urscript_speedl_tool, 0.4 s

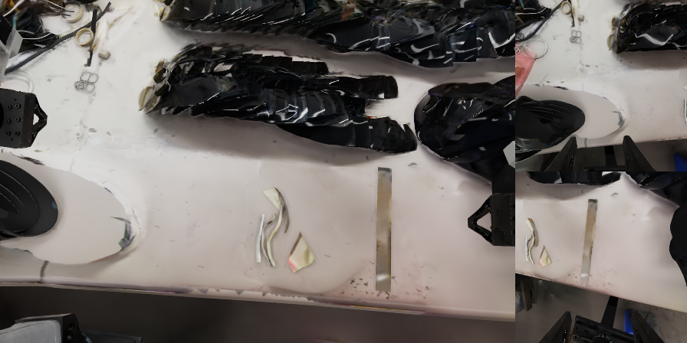R 335 647 196, -26 93 25, 97 26 2, 59. L -310 551 312, 7 89 46, 99 0 -15, 45. Camera 858, 0 92 39, 100 0 0

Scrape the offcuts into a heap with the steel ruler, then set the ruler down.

speedl(in_tool([0.001, 0.000, 0.001, 0.00, 0.00, 0.00]), a=5) # right
rq_move(95) # right
speedl(in_tool([0.000, 0.000, 0.000, 0.00, 0.00, 0.00]), a=5) # left
rq_move(132) # left
